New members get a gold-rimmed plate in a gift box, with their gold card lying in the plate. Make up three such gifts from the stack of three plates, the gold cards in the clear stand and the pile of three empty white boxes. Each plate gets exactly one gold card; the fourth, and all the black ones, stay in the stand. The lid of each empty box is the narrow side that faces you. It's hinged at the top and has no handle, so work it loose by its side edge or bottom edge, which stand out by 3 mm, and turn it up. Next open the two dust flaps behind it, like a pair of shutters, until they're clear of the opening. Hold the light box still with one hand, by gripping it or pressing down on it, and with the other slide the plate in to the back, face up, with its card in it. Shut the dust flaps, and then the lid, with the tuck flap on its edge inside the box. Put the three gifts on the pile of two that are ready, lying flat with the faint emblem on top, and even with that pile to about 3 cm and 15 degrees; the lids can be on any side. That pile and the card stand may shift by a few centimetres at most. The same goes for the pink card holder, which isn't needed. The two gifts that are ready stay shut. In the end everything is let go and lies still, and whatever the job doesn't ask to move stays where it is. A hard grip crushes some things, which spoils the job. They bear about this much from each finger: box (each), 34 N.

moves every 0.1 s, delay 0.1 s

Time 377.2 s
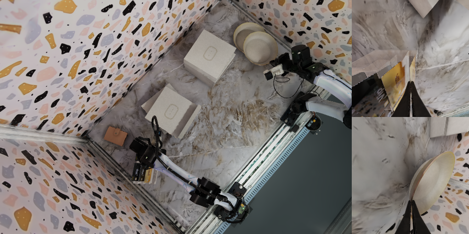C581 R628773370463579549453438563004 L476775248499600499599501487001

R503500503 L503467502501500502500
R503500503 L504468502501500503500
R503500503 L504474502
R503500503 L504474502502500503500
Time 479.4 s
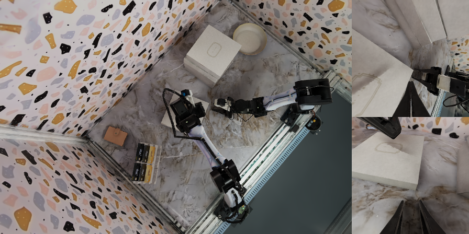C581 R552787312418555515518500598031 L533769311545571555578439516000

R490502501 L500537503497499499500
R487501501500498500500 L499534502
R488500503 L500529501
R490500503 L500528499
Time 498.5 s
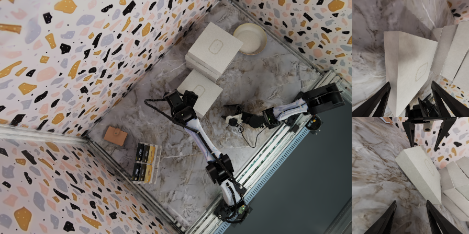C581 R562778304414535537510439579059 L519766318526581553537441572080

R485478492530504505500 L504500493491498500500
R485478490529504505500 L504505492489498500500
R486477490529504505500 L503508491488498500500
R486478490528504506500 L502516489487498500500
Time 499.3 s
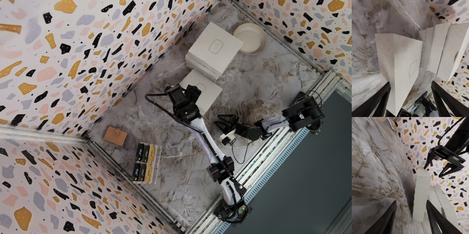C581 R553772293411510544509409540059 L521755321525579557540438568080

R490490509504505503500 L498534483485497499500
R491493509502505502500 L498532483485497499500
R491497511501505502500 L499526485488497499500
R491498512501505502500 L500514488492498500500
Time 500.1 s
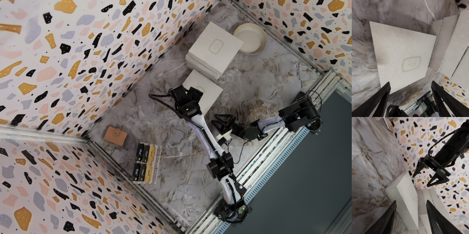C581 R548770294411507545511407536059 L525765319528584546539446575080

R498498507499504501500 L488496494499497502500
R498498507499504501500 L489495495500497502500
R498498507499504501500 L492495496
R499499507499503501500 L496495499
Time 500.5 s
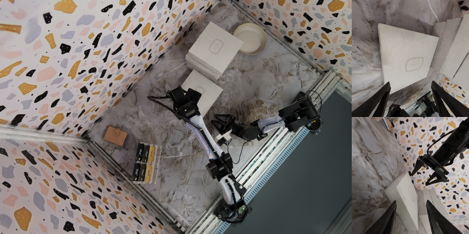C581 R548769294411506546512407536059 L522765317527585546537447577080

R500501506 L499494500
R501502504 L501494501
R501502502 L501494501
L501495501
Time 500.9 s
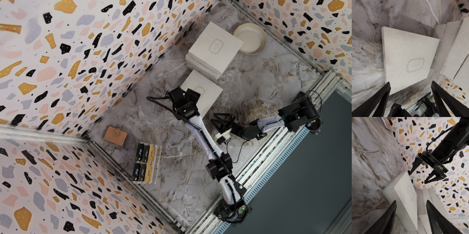C581 R548769296412506547513407536059 L522765317526585546537448577080

L501497501
hold
L501501501
L501502501
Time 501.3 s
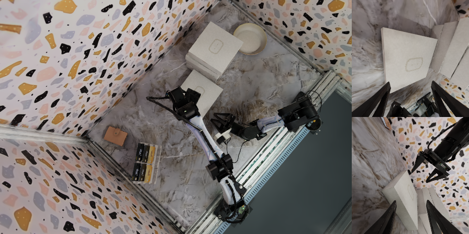C581 R548770296412506548513408536059 L522764317525585546537447576080

L501502501
hold
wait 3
R512503508493499500520 L499507493507500497500
R523507516485497500520 L499513484513500494500
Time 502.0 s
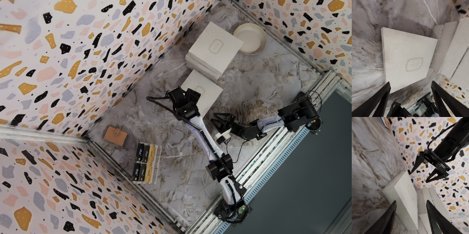C581 R548770296412506548514408537068 L522765317525585547537447576080

R529509522479496499511 L499516481518500492500
R525504523474496501500 L492508492524500493500
R518501519471495502500 L491505508523501497500
R517506517471494501500 L496507517518502499500
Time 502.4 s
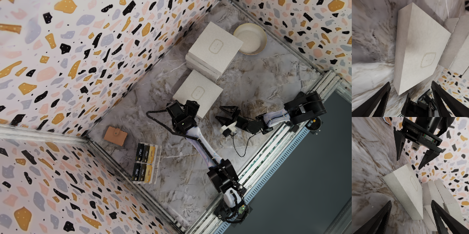C581 R556773305412516545513418555078 L522775306532577555528437572080

R518511516471493500500 L500509520513503500500
R518512514471492500500 L502514516509502500500
R517512513471492500500 L503513512505502499500
R516510511471491500500 L505513508503502498500
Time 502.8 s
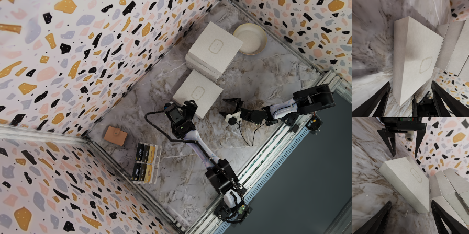C581 R562777313411527537511435575078 L521777310530573562530431566080

R515508510471491500500 L505509507502502498500
R516508509471491500500 L506510505501502497500
R516508508471490501500 L507511504500502496500
R516509507471490501500 L507511503500503496500
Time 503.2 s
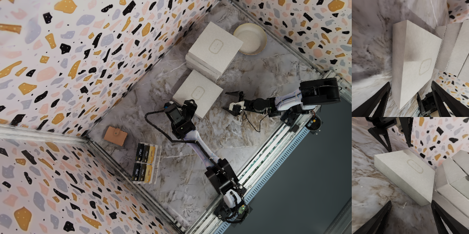C581 R567780322410535527510458590078 L520776311529571564530430565080

R514508506471489501500 L506511503500502497500
R512504505471489502500 L504510502499502498500
R503502504474489503500 L502506501
R496502501478489502500
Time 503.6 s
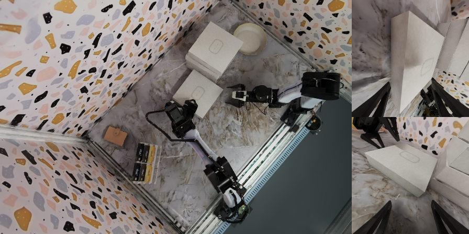C581 R570783330409540515509484598078 L522779311532571563530430565080

R492503497482489501500
R492501493488490501500 L499498500
R493501492492492501500 L499498500
R493502493495494500500 L499498500
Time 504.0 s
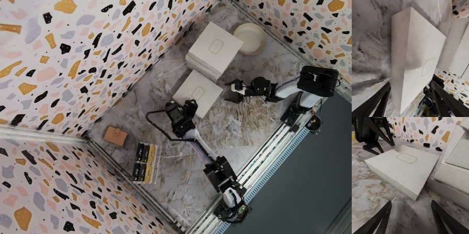C581 R568784331408539504503497600078 L522779311532571563530430565080

R492501496497495500500 L499498500
R492499499498497500500
R493500499499497500500
R494502499499497499500
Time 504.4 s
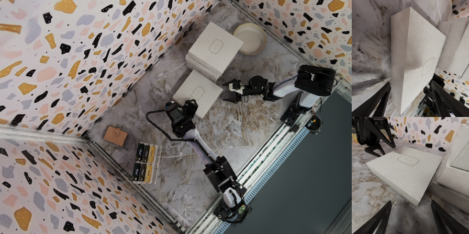C581 R564783332408539502502499600078 L522779311532571563530430564080

R494503499499497499500
R497502498499497499500
R499501497499497499500
R501501496499497499500
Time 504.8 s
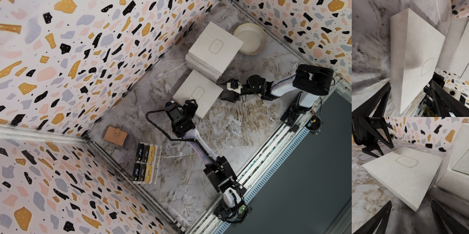C581 R563784333408539502502500600078 L522779311532571563530430564080

R501501496
R501500496
R501500496
R501500497
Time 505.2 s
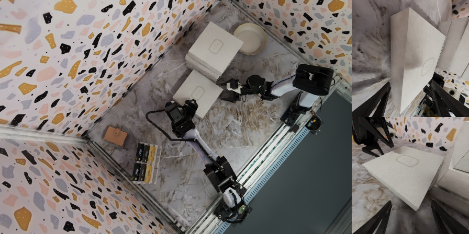C581 R563784332408540501501500600078 L522779311532571562530430564080

R501499498
hold
hold
hold
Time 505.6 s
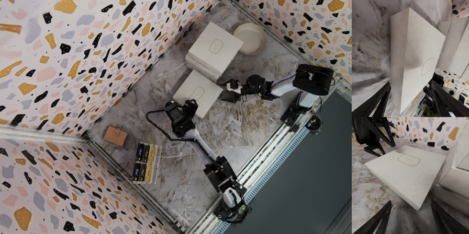C581 R563785332408540499500501600078 L522779311532571562530430564080

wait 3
R494500499 L501500503
R489501498 L503500506
R487501495 L504500507
R488504493 L505502507
R494506486498497499500 L505504505
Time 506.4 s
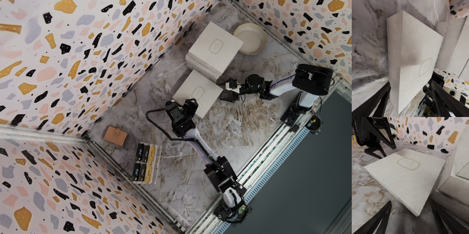C581 R560783331408538499499500600078 L523778313532570563531429563080

R497506483496494499500 L503505503
R498505486496495499500 L502505502
R498505487496495499500 L502505502
R498503486498495498500 L502505502500498499500
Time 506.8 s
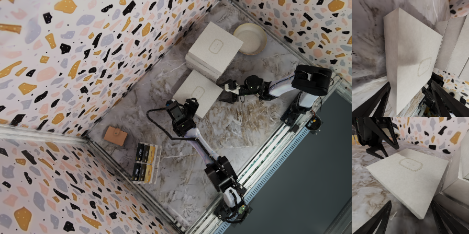C581 R560783331408539498498500600078 L523778313532571563531429563080

R497500486500495497500 L502505501
R497496486502496495500 L502504501502499498500
R497491486504496495500 L503504500503500498500
R496485486507496494500 L503503500504501497500
